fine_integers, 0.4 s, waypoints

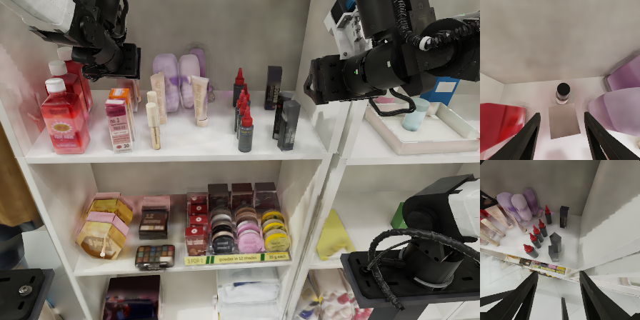R 260 -212 177, 81 17 -56, 21 -98 0, 60. L 499 174 100, 78 -8 -62, -9 -100 1, 62. Camera -257 2 420, 79 -12 -61, -10 -99 5
25978,-21193,17742,-26788,-2783,-14201,6036,49870,17365,10018,27824,-1160,13467,6184

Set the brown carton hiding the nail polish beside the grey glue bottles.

26019,-21191,17795,-26717,-2907,-14165,6018,50267,17324,8818,27929,-1437,13232,5650
